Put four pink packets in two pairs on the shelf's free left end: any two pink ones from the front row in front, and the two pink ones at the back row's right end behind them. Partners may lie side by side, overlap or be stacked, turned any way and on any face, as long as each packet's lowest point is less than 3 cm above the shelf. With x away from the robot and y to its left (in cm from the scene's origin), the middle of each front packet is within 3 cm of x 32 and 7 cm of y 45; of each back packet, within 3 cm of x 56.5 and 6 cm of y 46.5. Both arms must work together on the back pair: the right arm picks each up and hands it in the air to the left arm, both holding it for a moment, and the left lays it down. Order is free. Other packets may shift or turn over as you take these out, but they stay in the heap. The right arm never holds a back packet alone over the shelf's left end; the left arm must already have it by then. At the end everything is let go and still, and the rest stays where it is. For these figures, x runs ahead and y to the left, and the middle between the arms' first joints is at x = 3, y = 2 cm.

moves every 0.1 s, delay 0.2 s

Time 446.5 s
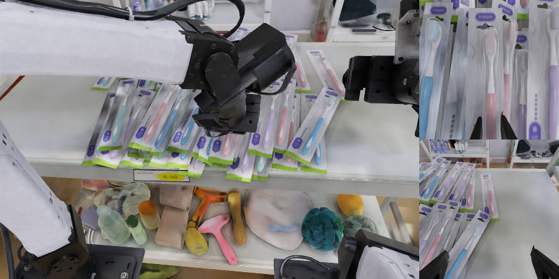C547 R563573348507552585600501491092 L501596350505584554598506481018

L507461505503500495500
L506474505503500495500
L503485502502500497500
L502486502502500497500
L502486502502499497500
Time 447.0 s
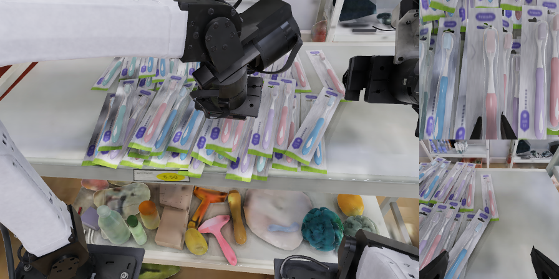C547 R563573348507552585600501491092 L503589350507584554598505481018

L502486502502499497500
L502487502502499498500
L501491502
L500494501
L499497501
L499497501
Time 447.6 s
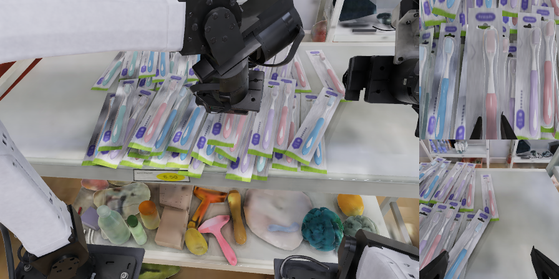C547 R563573348507552585600501491092 L503586351508583555598503481018

L499497501
L499497501
L499498501
hold
hold
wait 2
